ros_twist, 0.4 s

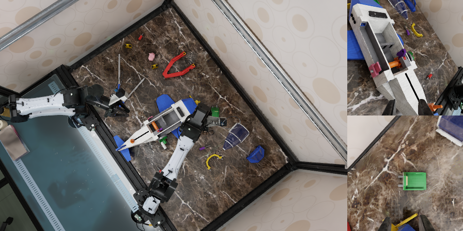R 511 -113 147, 62 -1 -78, -54 -73 -41, 30. L 194 125 204, 47 -76 -45, -50 -65 57, 24. Camera 262 -157 1346, 9 12 -99, 81 -59 0

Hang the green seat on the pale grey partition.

right_twist: {linear: {x: 0.031, y: 0.007, z: -0.052}, angular: {x: 0.01, y: 0.01, z: 0.01}}
right_gripper: {position: 0.031}
left_twist: {linear: {x: 0.000, y: 0.000, z: 0.000}, angular: {x: 0.00, y: 0.00, z: 0.00}}
left_gripper: {position: 0.023}
